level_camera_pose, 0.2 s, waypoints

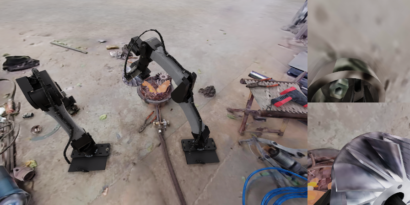R -82 462 605, -31 91 28, -68 -42 60, 73. L -539 693 519, 5 98 20, 78 -16 61, 15. Camera 715, 3 76 65, 100 -3 0
R480616401469591528432458560073 L365673380505598520578484561015

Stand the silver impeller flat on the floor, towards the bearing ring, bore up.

R467616400460587530431450553056 L365663378505598521577483561017
